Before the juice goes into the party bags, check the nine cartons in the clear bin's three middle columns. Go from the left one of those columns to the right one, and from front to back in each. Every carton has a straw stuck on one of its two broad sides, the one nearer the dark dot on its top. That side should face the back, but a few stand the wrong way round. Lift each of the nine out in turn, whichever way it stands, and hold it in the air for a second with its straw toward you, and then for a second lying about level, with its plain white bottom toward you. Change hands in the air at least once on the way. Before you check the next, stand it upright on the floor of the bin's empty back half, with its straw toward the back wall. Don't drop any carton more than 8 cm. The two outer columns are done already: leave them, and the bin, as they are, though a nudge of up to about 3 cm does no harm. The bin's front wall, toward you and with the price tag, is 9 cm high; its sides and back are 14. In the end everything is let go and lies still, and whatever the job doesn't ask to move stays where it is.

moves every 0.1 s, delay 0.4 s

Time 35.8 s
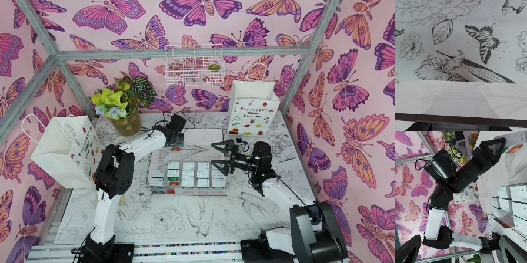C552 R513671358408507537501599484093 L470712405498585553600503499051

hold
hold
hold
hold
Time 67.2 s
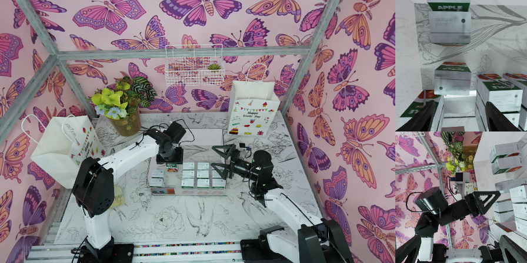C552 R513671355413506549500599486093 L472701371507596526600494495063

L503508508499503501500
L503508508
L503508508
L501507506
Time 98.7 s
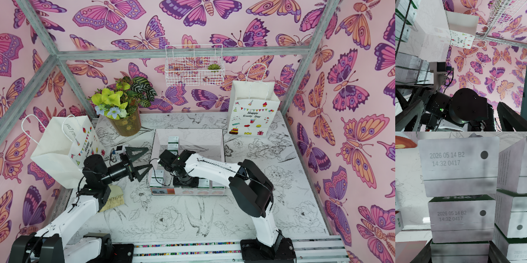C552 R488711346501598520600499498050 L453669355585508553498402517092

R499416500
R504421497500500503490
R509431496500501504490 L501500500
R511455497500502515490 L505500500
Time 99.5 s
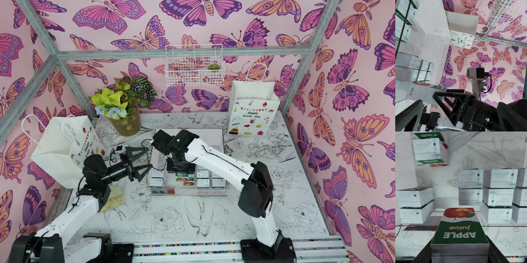C552 R484683348494597522600506499050 L453669355584508553498402517092

R470450524509500575490 L512499503
R465447524507497578490 L508498504
R466442521507495579490 L505498505
R468436516509492576490 L502497505
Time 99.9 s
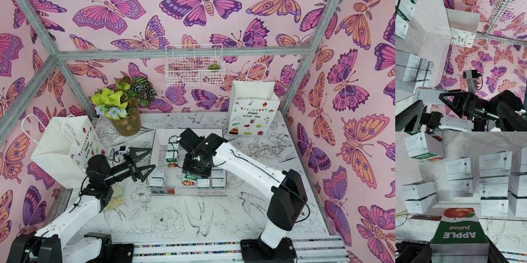C552 R494684345468593517593535488049 L457669355585508552499402517092

R473429512511490574490 L501496504
R480428507513490563490 L502495503
R486433504513490553490 L502495502
R492442501513491541490 L502496502
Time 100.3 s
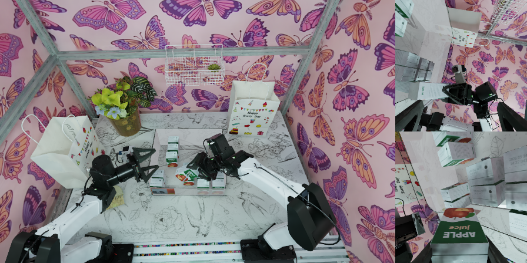C552 R492687349424563519558578475049 L460670355584509553500402518092

R496447498514492531490 L501496502
R498448497516493522490 L500496501
R499449498517494516490 L500497501
R500458498516496512490 L500497500
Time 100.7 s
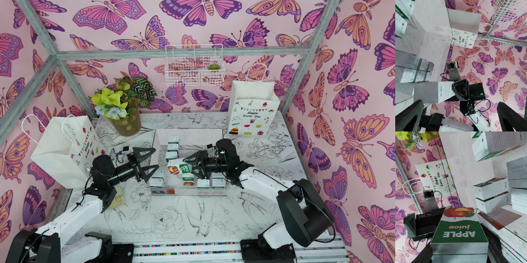C552 R487683353406528520522594473049 L460670355584509553499402518092

R502465499514497510490 L500497500
R502468500513497509490 L500498500
R502471500512498507490
R501476499510499506490
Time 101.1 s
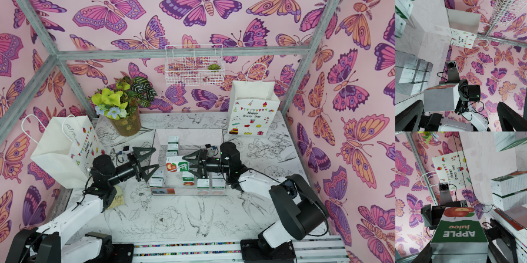C552 R485679352402513517508596474050 L460670356584508553498402518092

R500481499508499504490
R500484500507500503490
R500491501504500502490
R500495502
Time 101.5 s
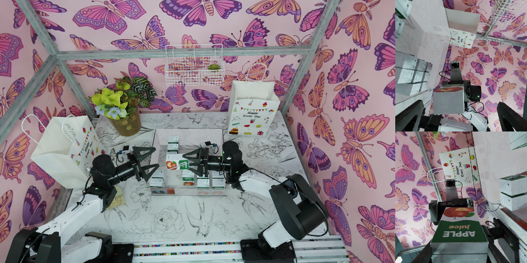C552 R486675352401507515504598479050 L460669356584508553498402518092

R500498502
R500500502
R500500502
R500500502
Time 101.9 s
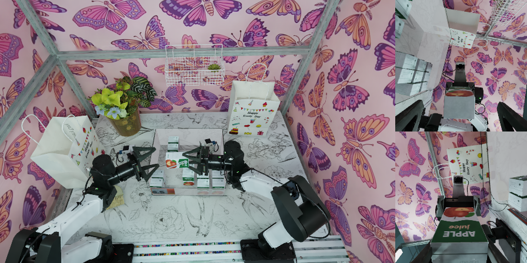C552 R486671352401503514500599485050 L460669356584508553498402518092

R500500502
hold
R500502501
R500502501
R500502501
R500502501
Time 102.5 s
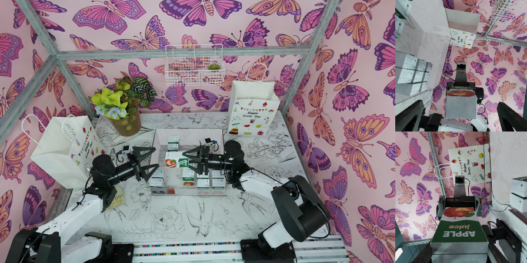C552 R486670352401502515500599486050 L460669356584508553498402518092

R500502501 L504499500500501500495
R500502501 L507499499500501500495
R500502500 L522498496500501500492
R500502500 L535499495499500500492
L540499495499499500492
L537499500499497500492
L521501506499494500492
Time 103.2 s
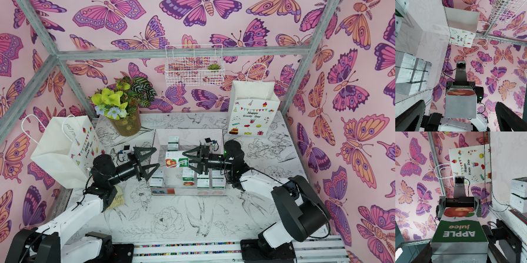C552 R486670352401502515500599486050 L462668355585508552498401517086

L510501508499494499492
L501501509499495499492
L500501507499496499492
L500502506499497499492
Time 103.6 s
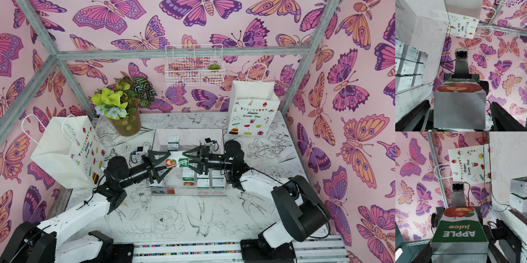C552 R486670352401502515500599485050 L475668351587508548500401517074

L500501504499498499492
L501502503499499499492
L501502503499499500492
L501501502500499500492
